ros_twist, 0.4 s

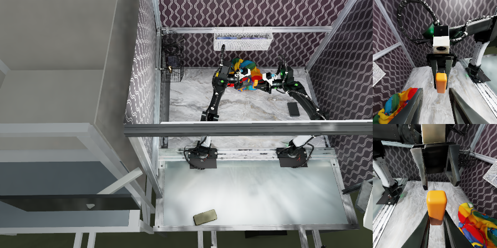R 319 -21 352, 13 95 -27, 99 -10 12, 23. L 326 30 393, 5 -98 -18, -99 -1 -17, 47. Camera -588 419 1592, 46 0 -89, -1 -100 0

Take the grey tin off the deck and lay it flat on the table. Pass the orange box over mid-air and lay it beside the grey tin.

right_twist: {linear: {x: 0.108, y: -0.150, z: -0.225}, angular: {x: -0.51, y: 0.82, z: -0.78}}
right_gripper: {position: 0.017}
left_twist: {linear: {x: 0.155, y: 0.139, z: 0.003}, angular: {x: 0.30, y: 0.42, z: 1.06}}
left_gripper: {position: 0.048}
